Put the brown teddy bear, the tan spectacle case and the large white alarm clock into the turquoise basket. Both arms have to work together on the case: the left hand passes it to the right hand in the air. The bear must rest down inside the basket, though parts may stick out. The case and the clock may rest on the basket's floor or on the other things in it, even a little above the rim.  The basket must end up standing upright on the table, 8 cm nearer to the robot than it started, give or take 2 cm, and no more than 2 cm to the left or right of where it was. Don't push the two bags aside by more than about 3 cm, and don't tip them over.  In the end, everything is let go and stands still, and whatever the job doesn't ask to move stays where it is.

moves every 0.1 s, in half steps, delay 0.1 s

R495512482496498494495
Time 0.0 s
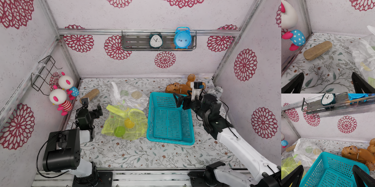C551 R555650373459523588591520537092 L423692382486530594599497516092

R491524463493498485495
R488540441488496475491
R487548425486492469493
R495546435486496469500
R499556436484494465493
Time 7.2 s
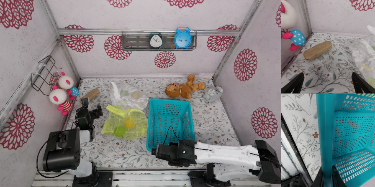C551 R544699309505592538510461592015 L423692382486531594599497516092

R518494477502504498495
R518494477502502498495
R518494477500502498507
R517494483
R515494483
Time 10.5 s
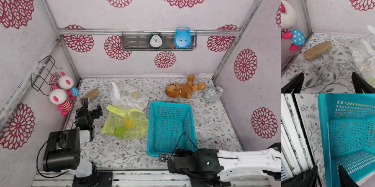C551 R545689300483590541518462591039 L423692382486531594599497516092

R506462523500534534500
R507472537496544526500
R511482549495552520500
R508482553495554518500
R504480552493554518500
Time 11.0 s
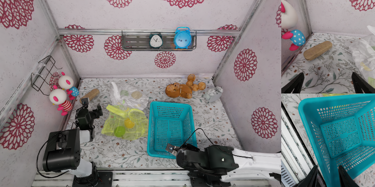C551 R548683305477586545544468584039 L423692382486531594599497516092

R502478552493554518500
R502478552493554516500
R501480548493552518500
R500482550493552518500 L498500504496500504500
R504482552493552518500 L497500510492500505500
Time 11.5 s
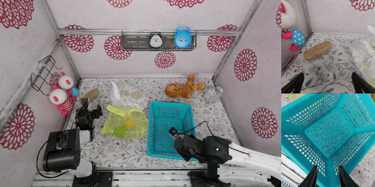C551 R551681315488586549573474564039 L423692382486531594599497516092

R502482554493552518500 L495500518487502509500
R502482554493552520500 L494494526485502513500
R502482556493552520500 L492494529481504519500
R502482556495552520500 L492502529474504520500
R502482558495552520500 L492508529468506522495
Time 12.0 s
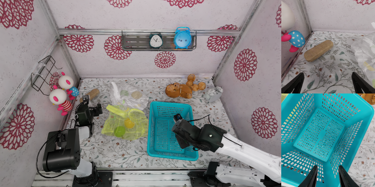C551 R555679327500588548593482532040 L422691386485538591599505515092

R502482560497552520500 L492516528464508522495
R504484562496552522500 L492522524460508521500
R505484565498552522500 L494526522460510521500
R505486567498552522500 L495526520458510521500
R505486571500552522500 L495526520459510519500
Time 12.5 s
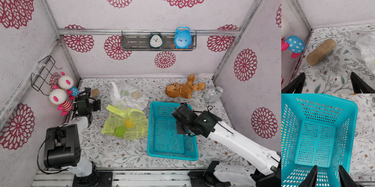C551 R558677337508589545599490502040 L420690392483550585598518509087

R505488573500552522500 L495524520459510519495
R505488577500552524500 L495522518461512519495
R504490581502552524500 L495522516461512517500
R504492583502554524500 L495522514461514517500
R506494587504554524506 L495520516459514517500
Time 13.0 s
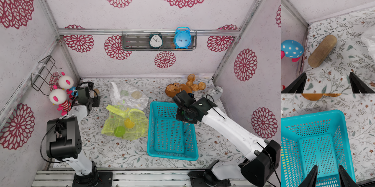C551 R562675352514591540594501466040 L418692399482566573596529497083

R506496589504554524506 L495520516459516517500
R508500591504552524509 L495520514459516517500
R507502593504552526507 L497522510459516515500
R507506595506552527510 L497524508459516515495
R507510599506552527507 L497522508459518513495
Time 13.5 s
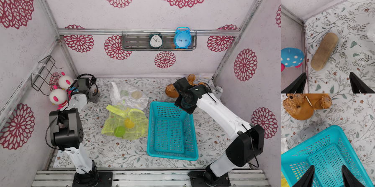C551 R564675367516591537579511440053 L416692404481577561592535484082

R503508570507538521500 L500520500467514510500
R503512572507536521508 L500520498467514510500
R505512577506540523508 L498520500465514510500
R503508570507532519500 L500516504471512508500
R507516575507536519507 L500518504471514510500
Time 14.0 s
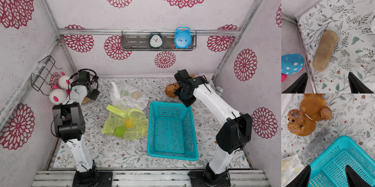C551 R566676383515592537557523421065 L415693409481585549588537470078

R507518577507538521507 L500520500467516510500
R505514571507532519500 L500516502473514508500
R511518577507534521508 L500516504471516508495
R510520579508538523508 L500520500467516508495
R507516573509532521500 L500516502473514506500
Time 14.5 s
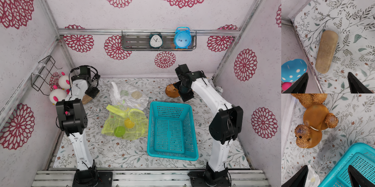C551 R567678394514591538540530414077 L414694412480589540584537460075

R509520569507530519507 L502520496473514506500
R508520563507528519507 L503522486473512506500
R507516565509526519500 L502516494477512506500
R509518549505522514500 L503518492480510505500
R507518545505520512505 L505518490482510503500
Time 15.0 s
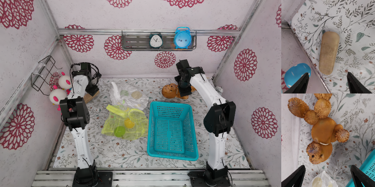C551 R569680406511590541520538410085 L413694415479592533579536450074

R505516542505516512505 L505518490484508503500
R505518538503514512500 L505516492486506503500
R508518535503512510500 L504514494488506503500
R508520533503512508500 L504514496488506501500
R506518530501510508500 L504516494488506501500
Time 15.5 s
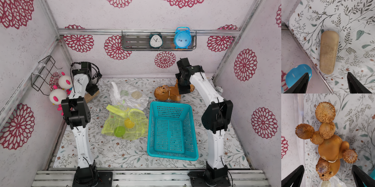C551 R569680411510590543511542410090 L413694415479593530577535446074

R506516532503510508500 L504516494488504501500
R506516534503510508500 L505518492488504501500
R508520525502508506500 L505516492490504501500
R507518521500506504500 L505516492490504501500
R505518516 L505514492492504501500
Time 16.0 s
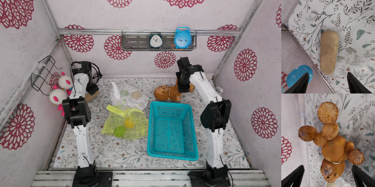C551 R569680414510589544506544410090 L413694416479593528576534444074

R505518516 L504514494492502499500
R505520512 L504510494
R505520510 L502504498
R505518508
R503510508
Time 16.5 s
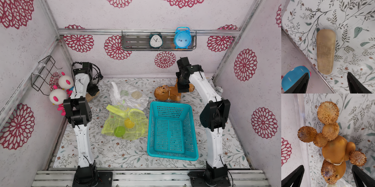C551 R570682415510590543505543410090 L413696415479595525575532442074

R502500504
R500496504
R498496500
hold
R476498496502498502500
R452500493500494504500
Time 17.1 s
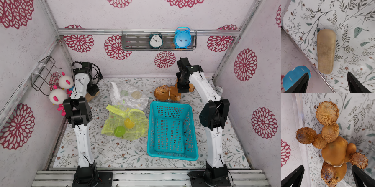C551 R570683415510590543504543410090 L413696415479594525575532442074

R429502487500492504500
R407504483498490506500
R411510482498490504500
R425530489494492504500 L490514503500502496500
R436548491490496501500 L479528507498504494500
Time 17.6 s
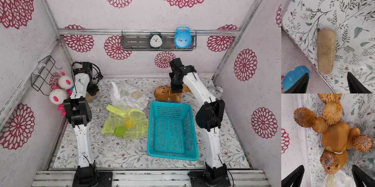C551 R556682414504589545508544411090 L413696415479594525575532442074

R462568505486498499500 L471544510497506490500
R485582513484500497500 L465554514497508486500
R501576512486500495500 L465550516499506486500
R503566510488498495500 L473540516501506486500
R505550510492498497500 L487530517503506490500
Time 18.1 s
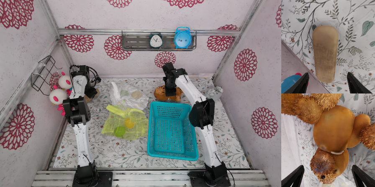C551 R550696416505592538509537408090 L407707416485597521575525439074

R505542514494500498500 L495528518503506492500
R507544515494500498500 L499530516502504494500
R505546514494498498500 L497534516500502494500
R505552508492498497500 L497534516
R505550508492498497500 L497534514
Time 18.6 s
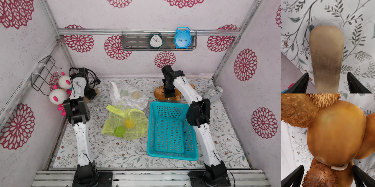C551 R551704420505593536508535407090 L406713418487597521574523437074

R505542508494496498500 L499528508
R503536508496496498500 L499520508
R504530500494496496500 L500516506
R504528500494498496500 L500516502
R504526498494498496500 L500516500
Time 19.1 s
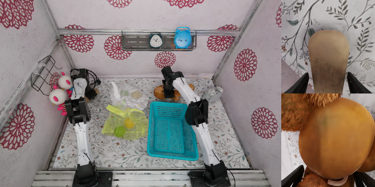C551 R551707422505593536508535407090 L406715420487597521574524437074

R507524492494498496500 L502514498
R507522490494498496500 L500512498
R507522490494498496500 L500510500
R504508494496498496460 L500510498498500496460
R504502496498498498460 L498508498498500496460
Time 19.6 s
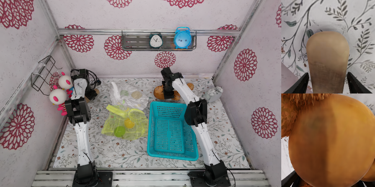C551 R551710422505594535509534406087 L406716420488597522574523437067

R504500496498498498460 L498508498498500498460
R502500498498500498460 L498506498498500498460
R502488494500500498460 L502494494498500498460
R503474490502500500460 L509482493
R501446486506500500490 L519456487502498500490
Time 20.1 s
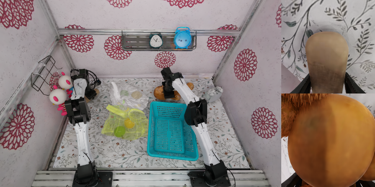C551 R551710421505594534510533406081 L406716420489597522574523437060

R501418480508500503490 L529430480504498500490
R499376480516500505490 L544394475508498503490
R497336486526500508490 L552358476516498503490
R494348496528500508490 L545364489518500505490
R492344497531500510490 L545350493524498506490
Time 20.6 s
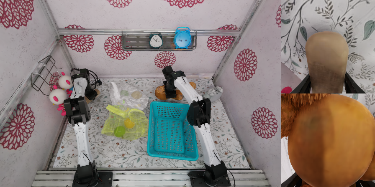C551 R552701417505594534510533406080 L410711416490598520574520436060

R492352493531500510490 L541348491526496508490
R493366491529500508490 L537360485524496506490
R492368493529500510490 L537366483522496508490
R492394499526502508490 L525392488520496507490
R494422502520502505490 L513420489514496507490
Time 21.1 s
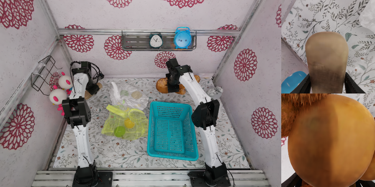C551 R552683416502590544509544411080 L418693415490595529574527438060

R494440504516502505490 L503442490510494507490
R496444504516502505490 L501448492510494507490
R494442506518502505490 L500448494510494507490
R493442508518502505490 L500448494510496507490
R493446508516502505490 L500448496512498505490
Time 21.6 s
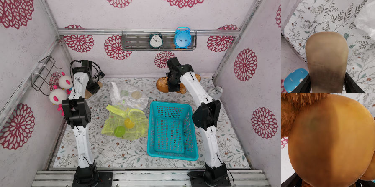C551 R553680415501589546508546412080 L418691414488595530574529439060

R496458506514502503490 L502454498510498505490
R496474506510502503490 L502470500508498503490
R496486504 L502492504
L500508506
R500512500 L498510506
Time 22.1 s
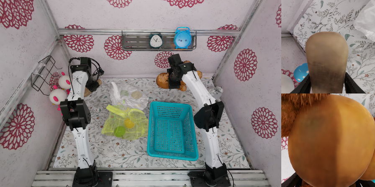C551 R552672416500585553506553415080 L419684413486593534574533441060

R500514500 L498510506
R500514500 L498508506
R500514500 L500508506
R500514500 L500508504
R500512500 L498508504
R500510500 L498508504
R500508500 L498508502
R500508500 L500508502
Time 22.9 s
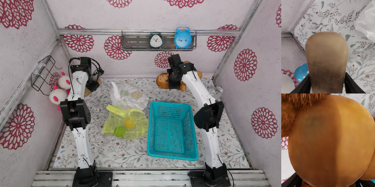C551 R552673416500585552506552415080 L419683414486593535574533442060

R500506502 L500508500
R500504502 L498506500
R500504502
R500504502
R500504502
R499504488496492496490 L506496496500502498490
R500504474494486494490 L513492493502502496490
R499504452491474489490 L521486487505502492490
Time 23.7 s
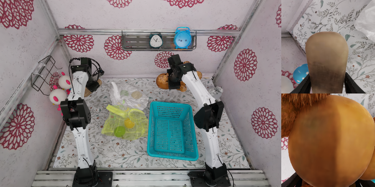C551 R552675416500586551507551414080 L419685414486593534574533441060

R499486434491466487490 L527480482507502490490
R494454421499456490490 L538460477511504487490
R490436415503448490490 L546434477519506485490
R490442409503444492490 L554420478523506482490
R488454411503444492490 L558422476526506480490
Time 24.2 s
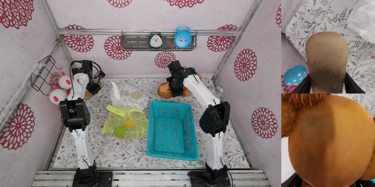C551 R553678400500591541533539414080 L423685410491593535575529441060

R490468411503442492490 L560430474524506478490
R488474409503442492490 L562436472524508478490
R488472411505440492490 L562438474524508476490
R486468413508440495490 L562438474524508476490
R486468413510440495490 L562436476526510476490
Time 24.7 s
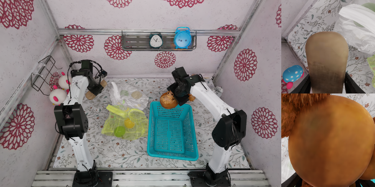C551 R554677382494592538562533429080 L432678404502590543576526441060

R488472413510440497490 L562436476526510476490
R488474415512440497490 L562436476526510476490
R488478415514440497490 L562436476526512476490
R486478417516442497490 L562436474526512476490
R486478417518442499490 L562438474526512476490
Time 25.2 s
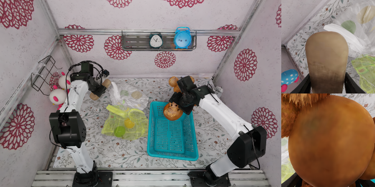C551 R554675364486591538584531455080 L441672399514584552577524440060

R486478421520442501490 L562438474526514478490
R485482423522442502490 L560438476526514478490
R485482425524442502490 L558440476526514478490
R483482427524444502490 L558442474526514476490
R483484429526444502490 L560442472524516476490
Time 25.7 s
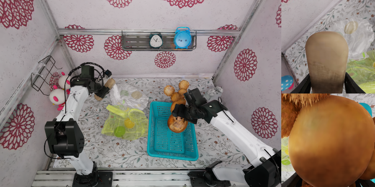C551 R555674348477588542594531487080 L449666394525577559576522439060

R483488429528444502490 L562440472526518476490
R483512431522444500490 L562442472524518476490
R483532433514446497490 L562446470524518478490
R481528455508458499490 L548452477519516481490
R484542475494472496490 L546454477519516481490
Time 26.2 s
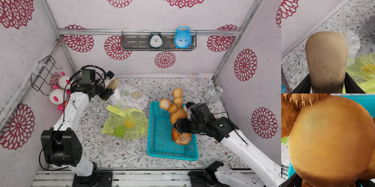C551 R555678336468585543595527516080 L457662390536569563574520435060

R483552491484482495490 L546456477519516481490
R484554493482486495490 L544460475517516483490
R485564491476488492490 L552458472517518481490
R487564491474490492490 L556454470520520479490
R486564495471492492490 L561458464518522479490
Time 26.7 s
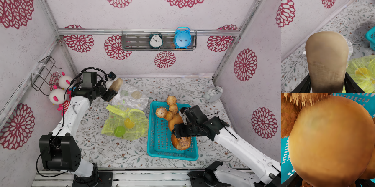C551 R554691334475592529596520520080 L464660386545563563571518432060

R488568493469494492490 L563458462518524477490
R488558493472496494490 L563458460518524477490
R488548493476496494490 L563460460518524477490
R488536495480496499490 L563462458518526477490
R488528495482496499490 L563462460518526477490
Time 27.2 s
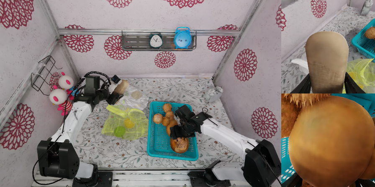C551 R555705334485598510598513517080 L473659381558555560564514425060

R486514497488496503490 L561464458516526479490
R486504499492498505490 L561464458516526479490
R484494499495498508490 L559462458516528479490
R486490497495498508490 L557464458514528479490
R486490497495498508490 L557464458514528479490
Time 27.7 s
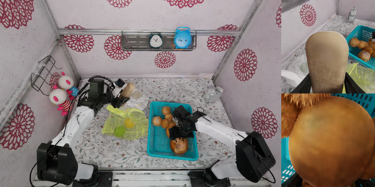C551 R555708334488599506598511517080 L483658375569548554556511418060

R486490495495498508490 L557466454514528479490
R486490495495498508490 L558466452512528479490
R486490493495498508490 L556464452512528479490
R490492493496498506514 L553464454512528479490
R494494494496498504513 L553466454512530479490
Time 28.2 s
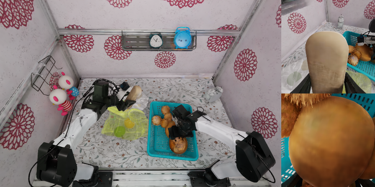C551 R554707334486599506598513517080 L491658370579542546547508412060

R498488494500498504512 L551466454511530481490
R500482494504500504500 L551466454511530481490
R504462494513500509500 L551470454509530483490
R504442496523500514500 L550476451507530482490
R504424496533500518500 L549480453505530482490
